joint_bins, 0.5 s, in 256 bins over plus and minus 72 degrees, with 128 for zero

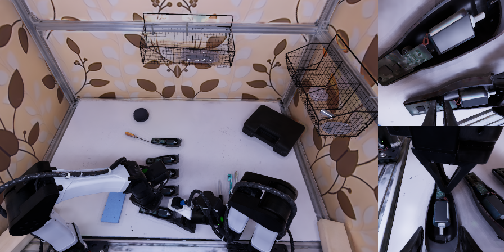R joints 56 99 7 64 -20 -10, 125 -7 30, 17 89 -42, 98 -19 -1, 41. L joints -55 92 53 -47 5 -29, 148 68 35, -3 -11 -99, -44 -89 11, 5. Camera -146 -72 862, 64 1 -77, 1 -100 0

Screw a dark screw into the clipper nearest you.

128 128 128 128 128 128 98 128 128 128 128 128 197 0
